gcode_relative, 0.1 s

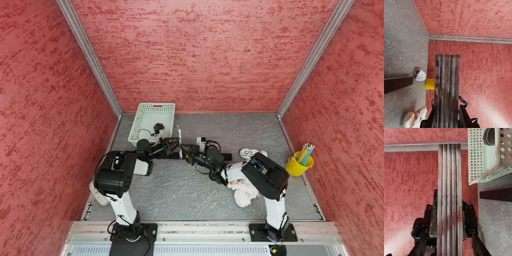R 339 105 175, 49 87 1, 0 1 -100, 53. L 386 121 174, 50 -87 0, 0 0 100, 26. Camera -118 47 899, 63 0 -78, 0 -100 0

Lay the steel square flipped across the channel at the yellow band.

T1 G91 G1 X-0.8 Y0.9 Z-1.1 A-0.1 B0.1 C0.2 S52.2
T2 G91 G1 X0.0 Y0.0 Z0.0 A0.0 B0.0 C0.0 S0.0
